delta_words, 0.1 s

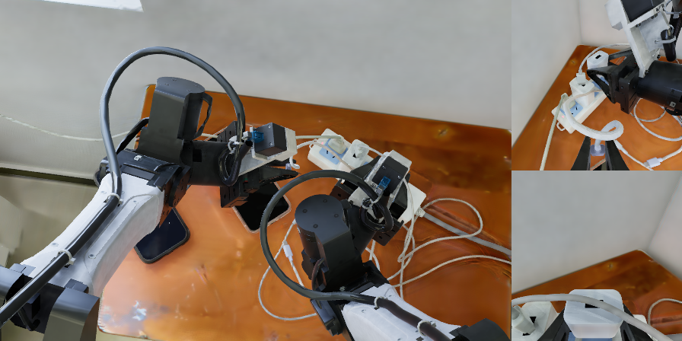R 190 765 222, 57 27 78, 81 -3 -58, 43. L 43 729 217, 91 42 6, 8 -2 -100, 12. Camera 846, 0 96 28, 100 0 0

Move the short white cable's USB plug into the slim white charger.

R right 1 down 4 near 3 tipnear 1 close 43 L right 0 tipaway 0 close 12
